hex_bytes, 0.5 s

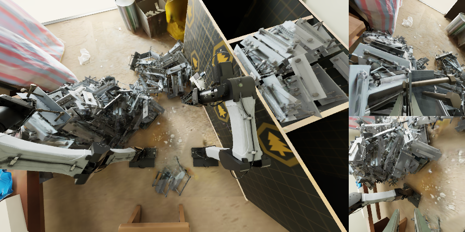R 54 439 185, -78 62 5, 62 77 15, 21. L -514 329 136, -34 61 71, 74 -29 61, 10. Camera 774, 0 97 25, 100 -1 0

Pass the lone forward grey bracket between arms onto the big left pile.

800800800800800800C2C7B478F8F385074B7B5FFF
